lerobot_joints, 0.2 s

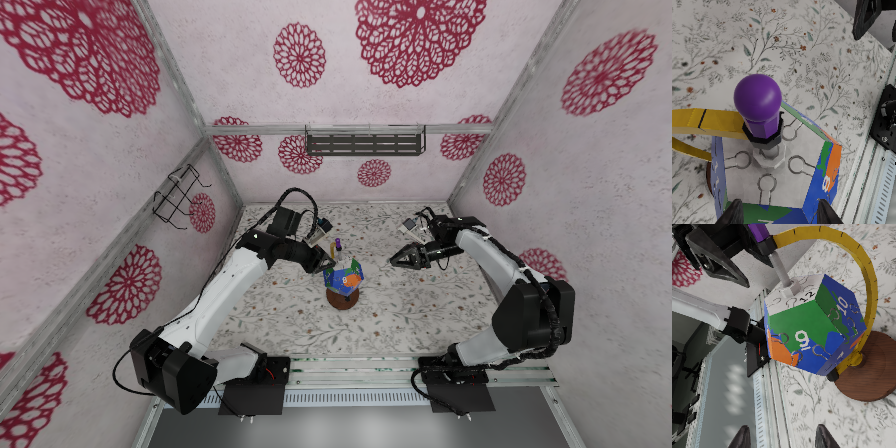R joints 4 94 77 -82 -72 -49, 254 -121 244, -13 94 -31, 66 -15 -73, 36. L joints -23 79 74 -53 39 14, 256 79 249, 14 -74 -66, -78 -49 38, 41. Camera -56 59 799, 64 0 -77, 0 -100 0
{"right_j1.pos": 4.3, "right_j2.pos": 93.8, "right_j3.pos": 76.7, "right_j4.pos": -81.8, "right_j5.pos": -72.4, "right_j6.pos": -48.7, "right_grip.pos": 39, "left_j1.pos": -22.8, "left_j2.pos": 78.8, "left_j3.pos": 73.6, "left_j4.pos": -52.9, "left_j5.pos": 39.4, "left_j6.pos": 13.8, "left_grip.pos": 44}

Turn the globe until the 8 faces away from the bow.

{"right_j1.pos": 4.3, "right_j2.pos": 93.8, "right_j3.pos": 76.7, "right_j4.pos": -81.8, "right_j5.pos": -72.4, "right_j6.pos": -48.7, "right_grip.pos": 38, "left_j1.pos": -22.6, "left_j2.pos": 78.3, "left_j3.pos": 74.1, "left_j4.pos": -51.3, "left_j5.pos": 39.3, "left_j6.pos": 13.7, "left_grip.pos": 45}
